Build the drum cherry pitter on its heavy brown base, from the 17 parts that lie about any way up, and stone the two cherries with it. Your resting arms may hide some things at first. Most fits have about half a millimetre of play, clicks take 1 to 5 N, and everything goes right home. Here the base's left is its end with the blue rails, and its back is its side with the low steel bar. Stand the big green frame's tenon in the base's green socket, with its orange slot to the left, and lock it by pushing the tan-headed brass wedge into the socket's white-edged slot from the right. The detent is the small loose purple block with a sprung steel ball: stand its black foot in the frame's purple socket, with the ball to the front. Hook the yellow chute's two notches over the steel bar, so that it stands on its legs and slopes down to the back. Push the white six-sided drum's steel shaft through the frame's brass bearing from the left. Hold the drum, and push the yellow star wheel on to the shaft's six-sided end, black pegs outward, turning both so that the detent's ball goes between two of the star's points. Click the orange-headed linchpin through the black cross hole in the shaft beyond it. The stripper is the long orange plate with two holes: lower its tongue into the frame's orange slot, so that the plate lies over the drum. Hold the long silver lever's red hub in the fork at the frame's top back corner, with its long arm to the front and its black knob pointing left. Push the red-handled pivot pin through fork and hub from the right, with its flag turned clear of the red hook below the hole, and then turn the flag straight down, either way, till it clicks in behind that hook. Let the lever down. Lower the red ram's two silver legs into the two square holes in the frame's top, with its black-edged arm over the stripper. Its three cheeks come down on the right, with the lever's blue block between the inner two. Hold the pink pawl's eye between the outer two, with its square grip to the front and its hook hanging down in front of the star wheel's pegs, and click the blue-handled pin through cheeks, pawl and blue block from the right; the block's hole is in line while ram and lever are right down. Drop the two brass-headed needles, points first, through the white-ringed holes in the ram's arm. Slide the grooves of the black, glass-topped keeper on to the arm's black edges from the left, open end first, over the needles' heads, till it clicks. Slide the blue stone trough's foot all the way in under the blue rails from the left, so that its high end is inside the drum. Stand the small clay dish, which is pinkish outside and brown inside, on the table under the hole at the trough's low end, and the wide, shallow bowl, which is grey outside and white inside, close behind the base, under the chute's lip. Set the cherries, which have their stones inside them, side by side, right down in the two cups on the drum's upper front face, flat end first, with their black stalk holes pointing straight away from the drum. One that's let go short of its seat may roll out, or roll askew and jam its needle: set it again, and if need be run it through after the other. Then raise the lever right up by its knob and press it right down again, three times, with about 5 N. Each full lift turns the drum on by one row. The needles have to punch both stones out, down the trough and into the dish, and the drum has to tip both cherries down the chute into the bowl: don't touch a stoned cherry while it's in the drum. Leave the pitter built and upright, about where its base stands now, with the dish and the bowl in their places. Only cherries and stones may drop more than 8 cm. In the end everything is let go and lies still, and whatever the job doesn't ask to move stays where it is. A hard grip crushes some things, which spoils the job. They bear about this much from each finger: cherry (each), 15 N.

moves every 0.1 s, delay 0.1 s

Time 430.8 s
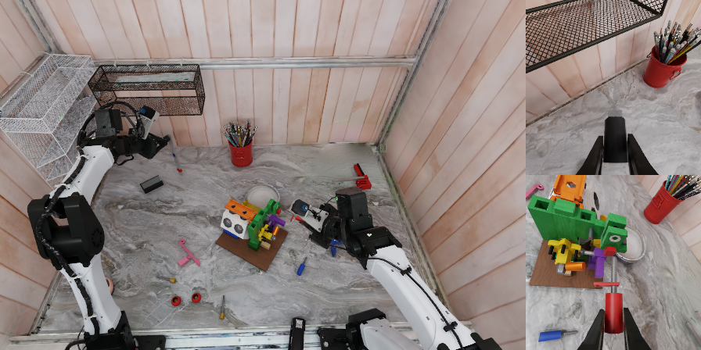C551 R530674351447565555545467583016 L416666421546557568584497445021

hold
hold
hold
hold
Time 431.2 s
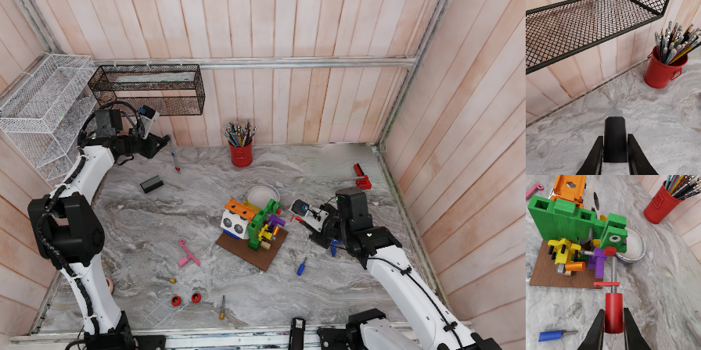C551 R530674351447565555545467583016 L416666421546557568584497445021

hold
hold
hold
hold
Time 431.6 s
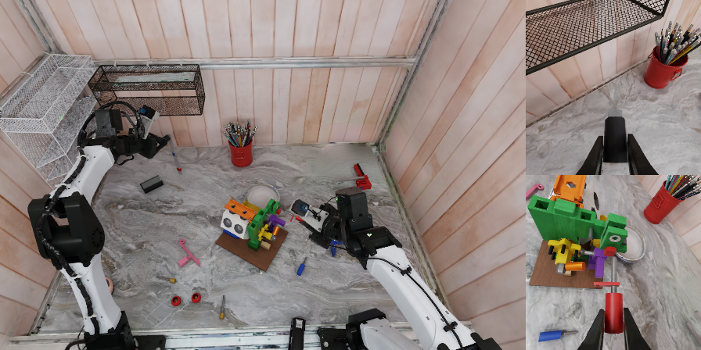C551 R530674351447565555545467583016 L416667421546557568584497445021

hold
hold
hold
hold
hold
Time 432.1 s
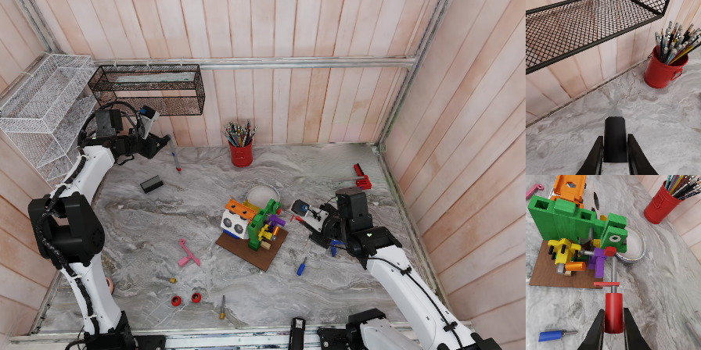C551 R530674351447565555545467583016 L416667421546557568584497445021

hold
L503502494501501500490
L505503488503500500490
L509506479502502500490
L511497473503503500490
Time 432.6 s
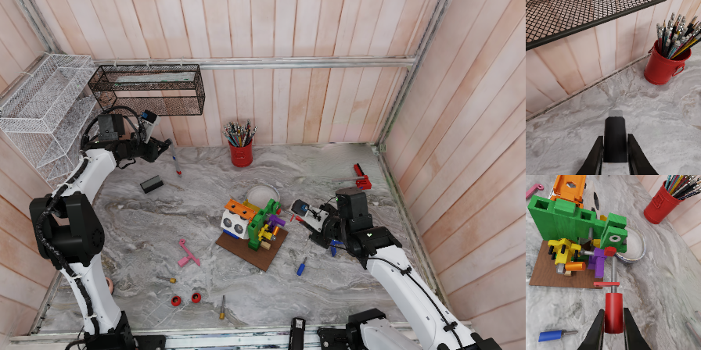C551 R530674351447565555545467583016 L416671419547556568584497445021

L515499467501508500490
L518504463499513500490
L519507459498518500490
L518509456497521501490
